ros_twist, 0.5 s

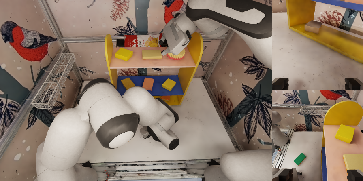R 467 -53 548, 0 64 -77, 100 1 0, 76. L 340 -19 50, 75 32 -58, 50 -85 17, 77. Camera -88 73 894, 64 0 -77, -1 -100 -1

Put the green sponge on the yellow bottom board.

right_twist: {linear: {x: 0.000, y: 0.000, z: 0.000}, angular: {x: 0.00, y: 0.00, z: 0.00}}
right_gripper: {position: 0.078}
left_twist: {linear: {x: -0.186, y: 0.180, z: 0.032}, angular: {x: 0.32, y: 0.07, z: 0.67}}
left_gripper: {position: 0.078}
